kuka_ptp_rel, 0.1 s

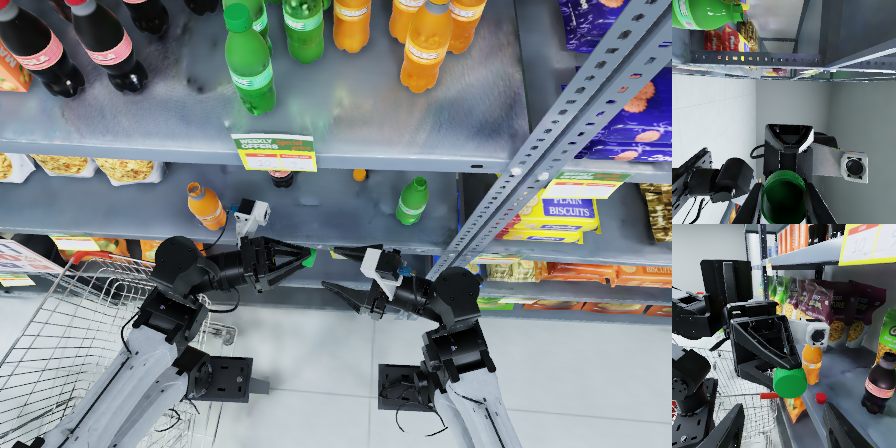R joints 16 30 16 13 -57 -1, 162 -34 250, 28 96 -1, 96 -28 0, 55. L joints -19 43 18 23 57 -90, 180 17 244, 24 -97 -2, 3 -1 100, 28. Camera -29 -44 910, 37 2 -93, 4 -100 0

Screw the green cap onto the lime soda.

R: PTP_REL {A1 -0.12, A2 0.14, A3 -0.03, A4 0.10, A5 -0.12, A6 0.00}
R: GRIP(53.6)
L: PTP_REL {A1 -0.09, A2 -0.07, A3 -0.05, A4 0.10, A5 -0.14, A6 -0.03}
L: GRIP(15.5)
